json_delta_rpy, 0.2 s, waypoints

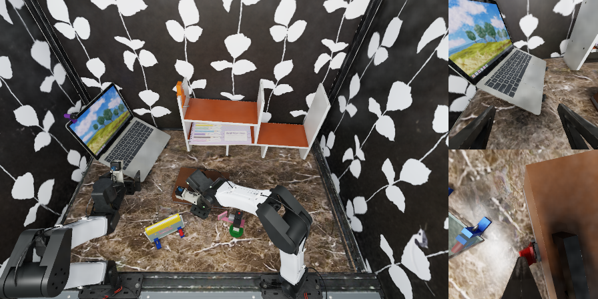R 262 34 48, 17 38 -91, 94 -35 3, 0. L 372 322 133, 96 7 -26, 4 -99 -11, 96. Camera -131 -64 882, 65 -1 -76, 0 -100 2

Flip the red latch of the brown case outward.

{"right": {"position": {"x": -4.4, "y": -3.7, "z": -12.8}, "rotation": {"roll": -1.1, "pitch": 0.1, "yaw": -1.9}}, "left": {"position": {"x": 0.0, "y": 0.0, "z": 0.1}}}
